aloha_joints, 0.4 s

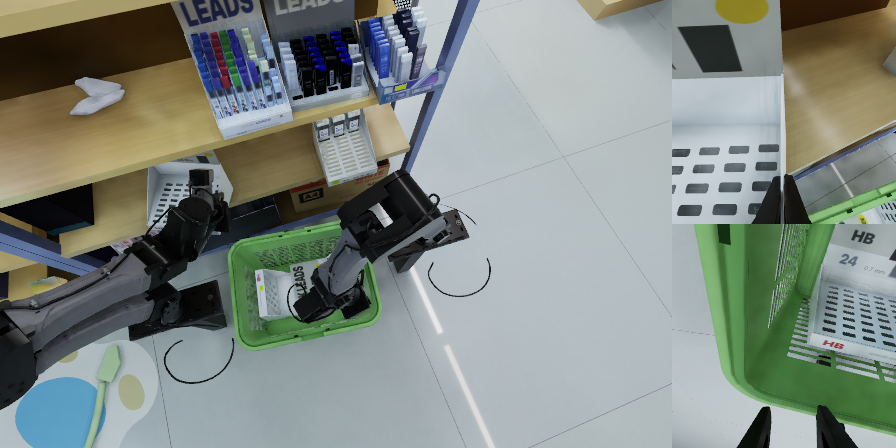R joints 106 116 46 -33 -9 6, -91 -109 245, -9 -27 -96, 98 13 -13, 35. L joints -56 49 10 3 -26 -19, 212 143 412, 78 -35 -52, -40 -92 1, 3. Camera -207 -16 1168, 34 -10 -94, -30 -96 0
[-0.973, 0.856, 0.178, 0.061, -0.451, -0.333, 0.04, 1.850, 2.021, 0.806, -0.581, -0.155, 0.111, 0.38]

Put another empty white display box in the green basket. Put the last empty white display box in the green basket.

[-1.170, 0.904, 0.416, -0.428, -0.447, -0.506, 0.02, 2.015, 1.667, 0.728, -0.744, -0.127, 0.080, 0.71]
